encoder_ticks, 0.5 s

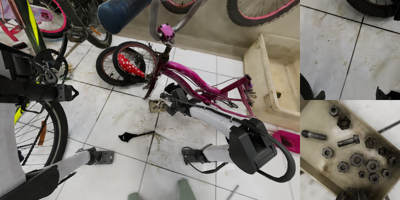R joints 26 92 49 -24 -7 -20, 301 -140 39, 30 28 -91, 73 -68 3, 15. L joints 12 78 99 -85 7 12, 276 351 307, 46 -2 -89, -2 -100 1, 58. Camera 50 -2 715, 42 -2 -91, -2 -100 1
2345,3097,2607,1778,1974,1824,15,2186,2933,3173,1082,2127,2179,58

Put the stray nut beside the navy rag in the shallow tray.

2349,3148,2629,1785,1985,1816,0,2186,2933,3173,1082,2127,2179,58
